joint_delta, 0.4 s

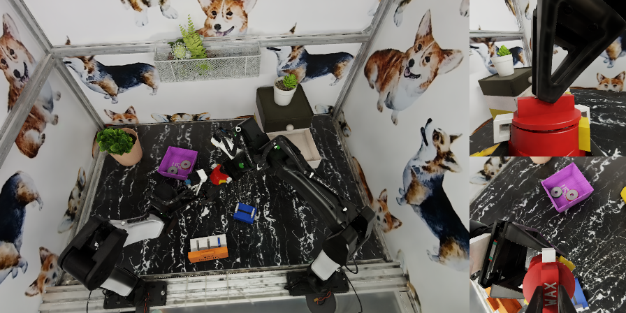R joints 35 94 103 -62 -17 -1, 303 -15 281, 27 57 -77, 72 -65 -23, 15. L joints -33 91 32 68 31 5, 303 6 231, 43 -90 13, -88 -44 -16, 56. Camera -110 -26 954, 56 -3 -83, -6 -100 -1

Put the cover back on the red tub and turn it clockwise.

R514504518474547610515 L502501501509507499487
